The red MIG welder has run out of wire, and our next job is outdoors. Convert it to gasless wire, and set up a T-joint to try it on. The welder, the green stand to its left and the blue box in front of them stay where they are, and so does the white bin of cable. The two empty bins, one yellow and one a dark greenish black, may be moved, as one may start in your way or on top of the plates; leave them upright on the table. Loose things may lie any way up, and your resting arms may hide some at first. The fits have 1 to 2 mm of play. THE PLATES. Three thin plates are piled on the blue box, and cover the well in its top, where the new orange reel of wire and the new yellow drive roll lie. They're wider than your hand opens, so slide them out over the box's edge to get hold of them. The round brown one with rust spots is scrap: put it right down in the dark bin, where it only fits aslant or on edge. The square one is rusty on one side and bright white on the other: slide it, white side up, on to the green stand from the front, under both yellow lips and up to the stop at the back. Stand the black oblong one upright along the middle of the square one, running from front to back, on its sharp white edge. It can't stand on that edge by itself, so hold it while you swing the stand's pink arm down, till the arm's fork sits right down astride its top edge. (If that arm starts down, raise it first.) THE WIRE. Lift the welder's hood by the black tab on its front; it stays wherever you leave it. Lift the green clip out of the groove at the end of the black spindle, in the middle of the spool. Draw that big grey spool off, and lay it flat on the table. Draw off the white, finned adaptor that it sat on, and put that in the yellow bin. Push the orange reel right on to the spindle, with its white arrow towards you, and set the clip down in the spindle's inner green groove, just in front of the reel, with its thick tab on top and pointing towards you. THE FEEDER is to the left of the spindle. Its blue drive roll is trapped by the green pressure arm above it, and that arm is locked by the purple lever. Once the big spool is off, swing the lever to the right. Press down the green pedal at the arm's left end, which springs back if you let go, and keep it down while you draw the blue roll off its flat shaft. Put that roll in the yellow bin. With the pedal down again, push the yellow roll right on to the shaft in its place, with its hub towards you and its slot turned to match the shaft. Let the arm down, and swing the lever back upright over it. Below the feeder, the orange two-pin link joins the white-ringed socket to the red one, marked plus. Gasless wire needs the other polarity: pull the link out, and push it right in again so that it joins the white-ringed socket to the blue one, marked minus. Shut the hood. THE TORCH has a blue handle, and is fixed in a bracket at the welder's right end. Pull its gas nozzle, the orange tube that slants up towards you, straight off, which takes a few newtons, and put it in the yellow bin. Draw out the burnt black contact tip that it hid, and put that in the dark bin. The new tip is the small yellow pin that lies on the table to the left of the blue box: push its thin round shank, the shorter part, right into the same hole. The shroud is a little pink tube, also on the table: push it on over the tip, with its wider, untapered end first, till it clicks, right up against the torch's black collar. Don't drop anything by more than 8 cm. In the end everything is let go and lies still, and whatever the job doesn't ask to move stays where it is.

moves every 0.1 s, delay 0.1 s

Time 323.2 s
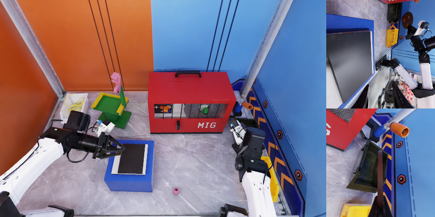C550 R588676355541554574574434507006 L459668332589545502545411500035

R509511538503514516495
R506507530504510511495
R509511525506508508495
R515514522507506505495
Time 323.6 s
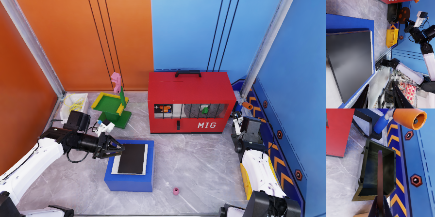C550 R590683363540563566585447500006 L459668332589545502545411500035

R520522517506504503495
R522527512505503501495
R516522506504501500495
R513517505504499499495
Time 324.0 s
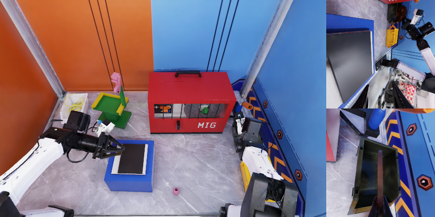C550 R595691367541564565587450494006 L459668332589545502545411500035

R511513506504498498495
R512514505503498498495
R510516504
R507513503
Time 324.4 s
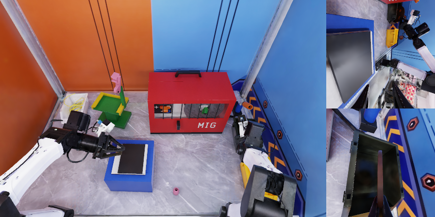C550 R599695367541562567587451492006 L459668332589545502545411500035

R506510503501498498495
R505509503
R506511502
R506513500
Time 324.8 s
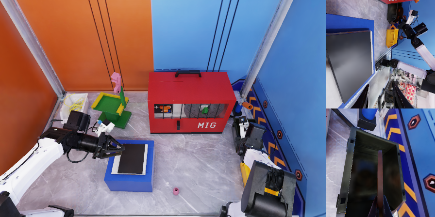C550 R600697368541562567587451492006 L459668332589545502545411500035

R506513500
R504510500
R503507501
R502505501
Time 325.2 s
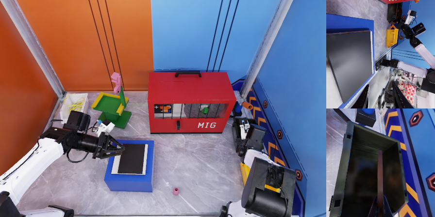C550 R602700368541562567587451492006 L459668332589545502545411500035

R502505500
R501506499
R501506499
R501506499
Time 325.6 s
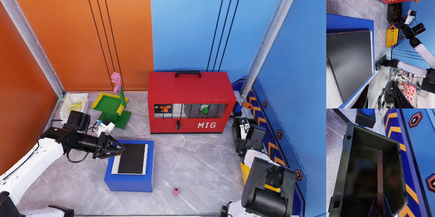C550 R602700368541561568587451492006 L459668332589545502545411500035

R501503500
hold
hold
hold
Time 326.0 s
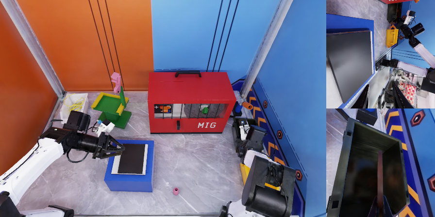C550 R602701368541561568586450493006 L459668332589545502545411500035

hold
hold
R500500500500500500525
R500501500500500500525
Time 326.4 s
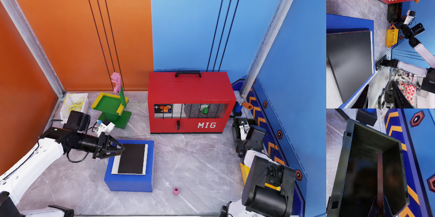C550 R602701368541561568586450493008 L459668332589545502545411500035

R500501499500500500519
R499502499
R499502498
R500502498
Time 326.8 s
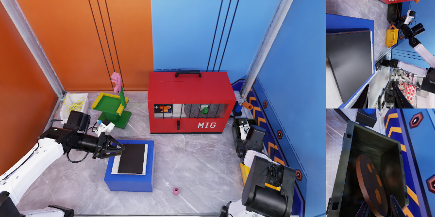C550 R602700368541560568586450493030 L459668332589545502545411500035

R493493496
R486483493
R481474489
R479468487
R481469485
R482472484497503502500
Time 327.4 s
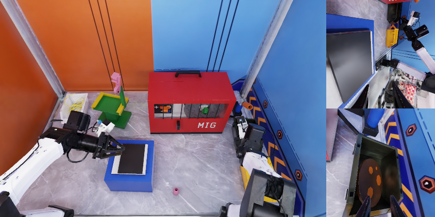C550 R597692366540558571586449494030 L459668332589545502545411500035

R488470495499502507500
R493467505503501511500
R499468517507499516500
R500472523509496520500
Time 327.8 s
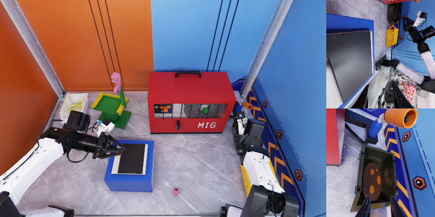C550 R593684365538559572587452493030 L459668332589545502545411500035

R502475527510494523500
R501475530511491524500
R500470529512490524500
R500467528513489524500
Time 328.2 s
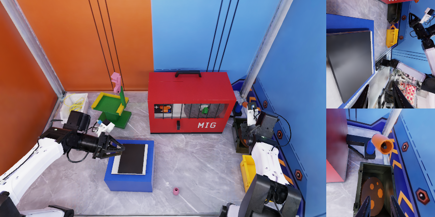C550 R596676373526557578595469491030 L459668332589545502545411500035

R499467524512489521500
R498470520511489519500
R496476514509490516500
R495480511507492513500
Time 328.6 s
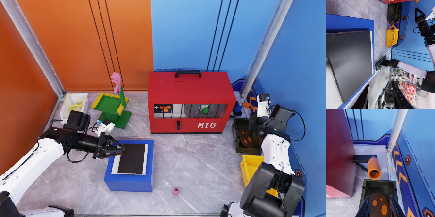C550 R600667381509549587599490496030 L459668332589545502545411500035

R494485507504494509500
R494488505503496506500
R495490503502497504500
R497492502501498503500
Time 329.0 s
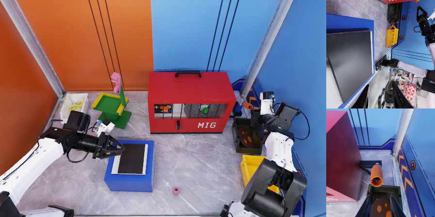C550 R600665383501546589600497500030 L459668332589545502545411500035

R498492502501499503500
R499493502
R499494502
R499498501
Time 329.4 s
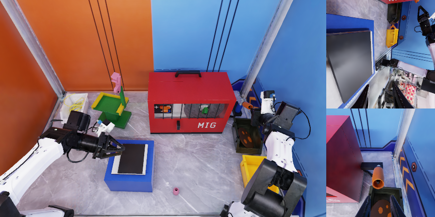C550 R599663383500545589600498501030 L459668332589545502545411500035

hold
R499502499
hold
hold
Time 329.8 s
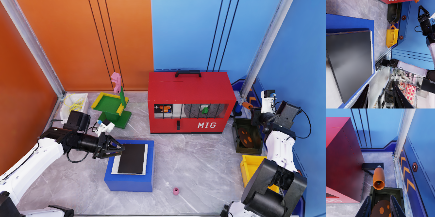C550 R599663383499545589600500501030 L459668332589545502545411500035

hold
hold
R499506510500499499515
R497512519500499500515
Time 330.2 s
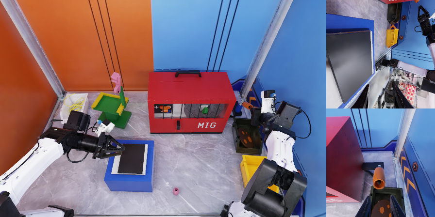C550 R599663383499545589600500501030 L459668332589545502545411500035

R497511520501499500508
R498509521
R500503519504501497500
R502500519504502496500
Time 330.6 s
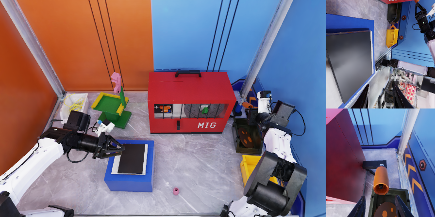C550 R598669387496548588600504503044 L459668332589545502545411500035

R503501518503502497500
R503498515503502497500
R503497513504502497500
R503498512504502497500
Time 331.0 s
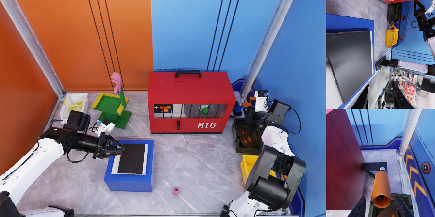C550 R598671391496548588600503503044 L459668332589545502545411500035

R502498512503501497500
R502500512503501497500
R502499512502502497500
R502497510503502497500
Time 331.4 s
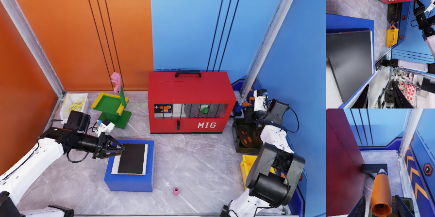C550 R598673394495547588600503503044 L459668332589545502545411500035

R502495508503502497500
R503495506503502497500
R503495505503501497500
R502496504502501497500
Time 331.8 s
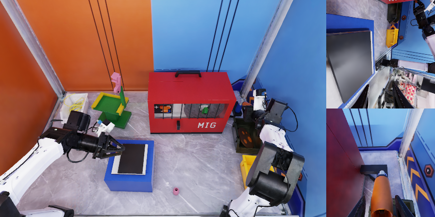C550 R597673395496547588600503503044 L459668332589545502545411500035

R502496504502501497500
R502496504502501497500
R501497503
R501498502
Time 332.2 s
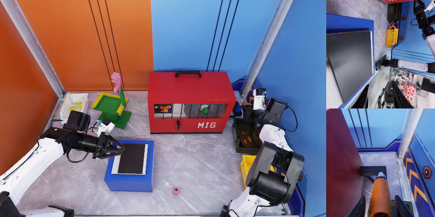C550 R598672396497545589600502502044 L459668332589545502545411500035

hold
hold
R500500500500500500473
R500501500500500500473
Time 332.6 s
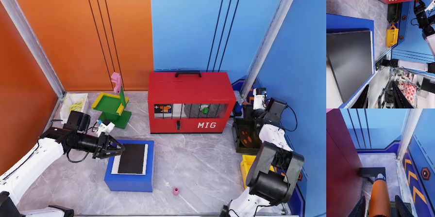C550 R598672396498545589600501502038 L459668332589545502545411500035

R500501500500500500485
R499501499499500500492
R500501499499500500492
R500501499499500500492
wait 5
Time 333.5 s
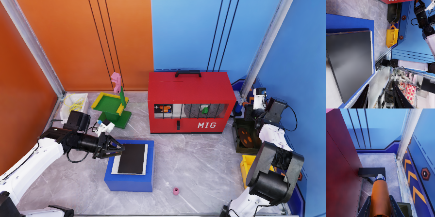C550 R598672396498545589600500502027 L459668332589545502545411500035

hold
R501498494 L494503504502498505489
R502494489 L488505508503496510489
R502491484 L478509514504493516493
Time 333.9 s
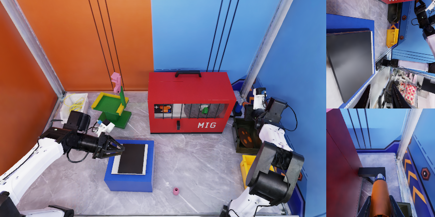C550 R598672396498545589600500502027 L459669332589546502546411500030

R499488481 L471510520506491520500
R499486478 L465511524506490523500
R500485476 L462515524506491526500
R499486476 L459518525504491527500
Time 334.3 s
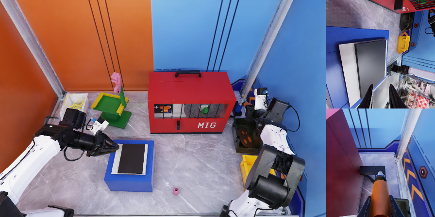C550 R598669393498546589600500502027 L451672337579561511561421501024

R497489477 L457519525504492528500
R496491477 L456521526503493528500
R496491477 L456523526503493528500
R495495482 L467516520503495522500
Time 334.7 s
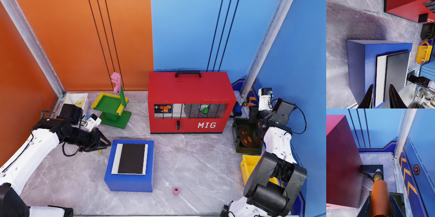C550 R599665388500546589600499501027 L440678343561578517578438504024

R494495483 L468517520503496521500
R493497482500498502490 L466518524503496522500
R494499483500498503490 L470515523502497519500
R494497482 L471520526502497520500
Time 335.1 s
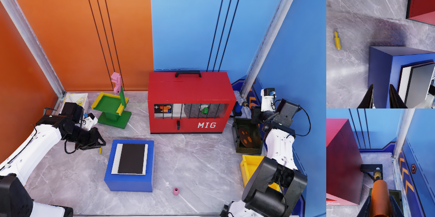C550 R600662384500545589600499500027 L432685348544588519589454506024

R494496482500498502490 L471522528503498522500
R493498484500498502490 L475519527504498519500
R493497483500498502490 L477523529503499520500
R493498482499498502490 L478525530503499520500
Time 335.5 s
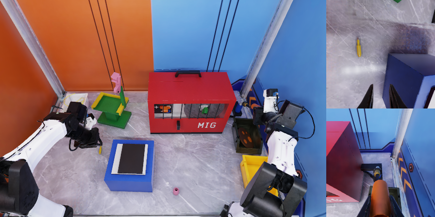C550 R600659381501544590600498500027 L425693352528595517595470508024

R494499483499498503490 L482523528503499519500
R494503480498500503490 L485526526503500519500
R494507477496502504490 L486526526504500519500
R496516469493507505490 L489524524504501516500
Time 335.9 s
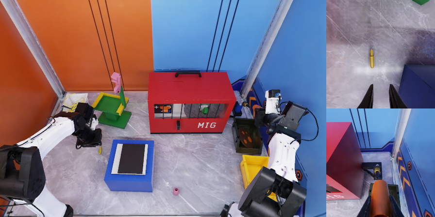C550 R600658378501545589600499499027 L421702358513598515599486508024

R498524462489512507490 L490521520503500514500
R502530457486516507490 L492511515503500510500
R505533456485518508490 L493504511503499508500
R507534455484519508490 L494500508503499506500
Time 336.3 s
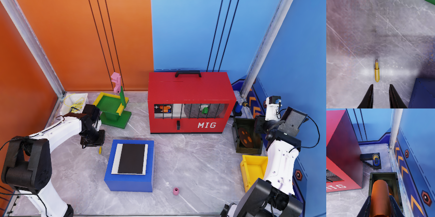C550 R599661368508553585600501490027 L420709361504599515600495506024

R507536454484520509490 L495500507502499505500
R506536453484520509490 L496500506502499504500
R505536453484520508490 L497500505501499503500
R504536453484520508490 L498500504
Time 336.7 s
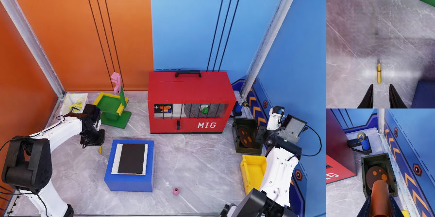C550 R602668357519564574596503473027 L419709362501599517600498506024

R503536453484520508490 L498499503
R502537452484520508490 L499498503
R502538453484520508490 L500497503
R501539455485520508490 L501498502
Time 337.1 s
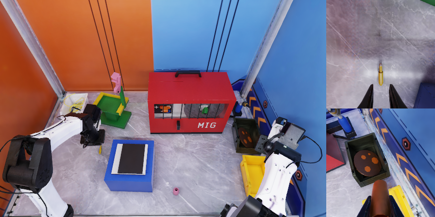C550 R604676345528575560590502456027 L419709363499599517600500506024

R500539458485519508490
R499537466488517508490
R499534473490514506490
R500531482494510505490
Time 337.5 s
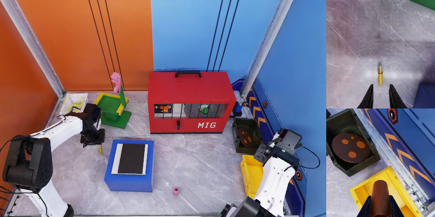C550 R604685336532583546582500443027 L419709363499598518600500506024

R500530488496507504490
R502528494498505503490
R503526498499504502490
R504525500500503501490
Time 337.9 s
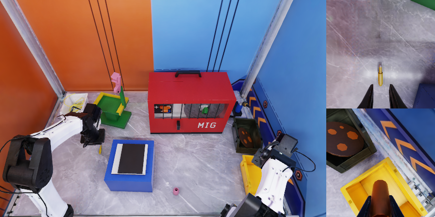C550 R604692333531586540580500439027 L419709363499598517600500507024

R505524501500503501490
R504524501501503500490
R504524501501503500490
R504524500501503500490
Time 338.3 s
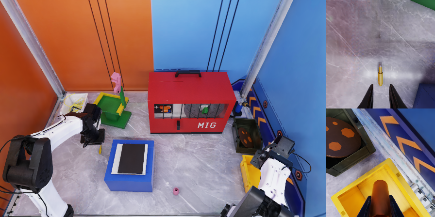C550 R605698334531586540579500439027 L419709363499598517600500507024

R504524501
R503518500
R503517499
R502515499
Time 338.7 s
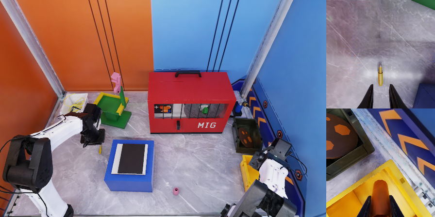C550 R606703336531586540579500439027 L419709363499598517600500507024

R501517498
R500516497
R500515496
R500515497
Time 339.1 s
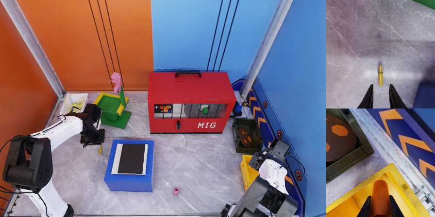C550 R607705337532586540579500439027 L419709363499599517600500507024

R500517496
R499517496499502502490
R499514495
R498511495
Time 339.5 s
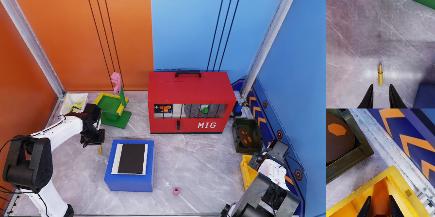C550 R608708337532586540579500439027 L419709363499599517600500507024

R498509494
R497509493
R497509493
R497509493
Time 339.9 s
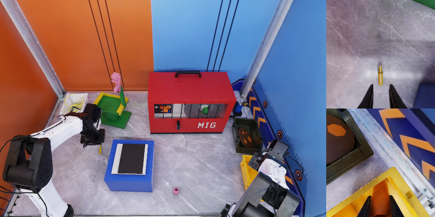C550 R608708338532586541579500439027 L419709363499599517600500507024

R498508494
R499504497
hold
hold
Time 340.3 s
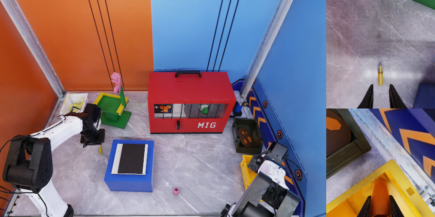C550 R607710336531586539578500438027 L419709363499599517600500507024

hold
hold
R499500499500500500514
R499500499500500500513
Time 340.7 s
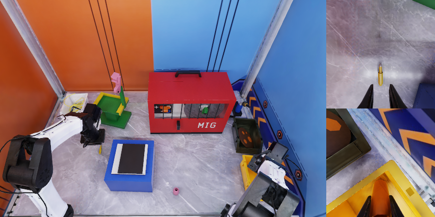C550 R607710336531586539578500437028 L419709363499599517600500507024

R500500500500500500509
hold
hold
hold
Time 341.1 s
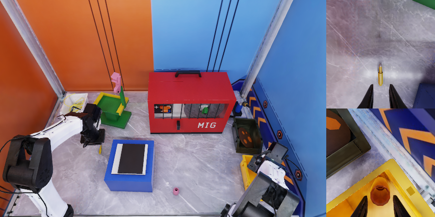C550 R607710336531586539578500437038 L419709363499599517600500507024

R498488498 L498506502
R496476495 L497512504
R494465493 L497517506
R494458494 L497519507
R494458504502497500500 L498520507501499500500
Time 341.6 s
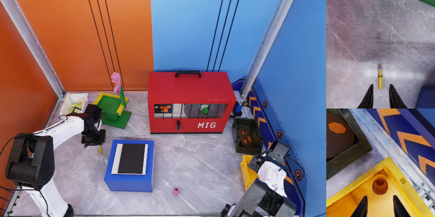C550 R606706335532586540578500437038 L419711364499599516600500507024

R492462512503493501500 L497521506
R492476511502493502500 L496517503
R493480521504490501500 L496516501
R493482530507487500500 L496515500
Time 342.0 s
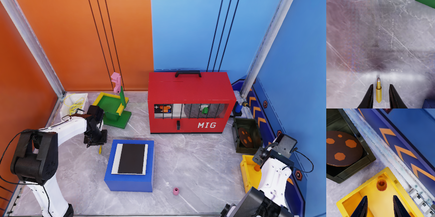C550 R607693337534583545579501438038 L419716367499598517600500507024

R495479538509485499500 L495515499
R497475545512483497500 L495513497
R498470549514482496500 L495510496
R498470548514483495500 L495508496
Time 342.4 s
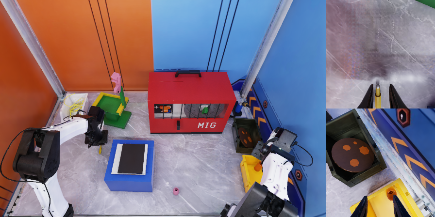C550 R606690346528580553585505447038 L419718368499598518600500507024

R496468549515482494500 L495507495
R495466550516481494500 L495508494
R495468547515482494500 L495508494
R494465548516482493500 L495506495
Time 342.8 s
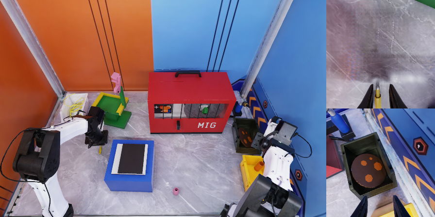C550 R605684358522573565591508460038 L419719368499598518600500507024

R491464549516481493500 L496503498
R491466544515482493500 L498501500
R490465543516482493500
R490467540515483493500
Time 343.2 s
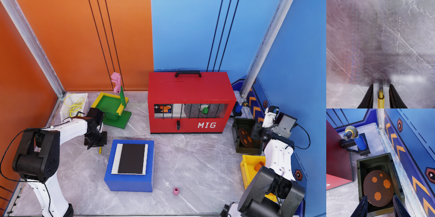C550 R604678369515565575596508474038 L418720367499598517600500508024

R489468538515483493500
R491472531512486494500
R491473526511488494500
R491475524510489494500
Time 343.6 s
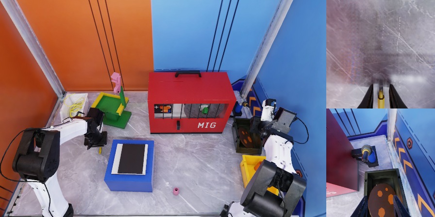C550 R602674377508557582599507486038 L418720367499598517600500508024

R491476523510489495500
R492478521509490495500
R493479519508491496500
R493481516507492496500
